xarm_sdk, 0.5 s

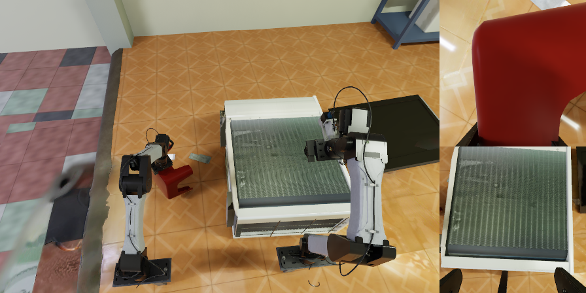R 274 -349 653, 51 1 -86, 2 -100 0, 92. L 493 295 241, 15 25 -96, 56 -82 -12, 55. Camera -130 10 1319, 56 -3 -83, -8 -100 -2
right.set_servo_cartesian([273.8, -349.2, 653.5, 180.0, -30.9, 1.2])
right.set_gripper_position(850)
left.set_servo_cartesian([493.0, 295.0, 241.4, -172.6, -15.4, 32.4])
left.set_gripper_position(512)

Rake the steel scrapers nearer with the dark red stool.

right.set_servo_cartesian([273.9, -349.2, 653.5, 180.0, -30.9, 1.2])
left.set_servo_cartesian([509.8, 289.9, 254.3, -175.5, -17.5, 35.1])
left.set_gripper_position(137)
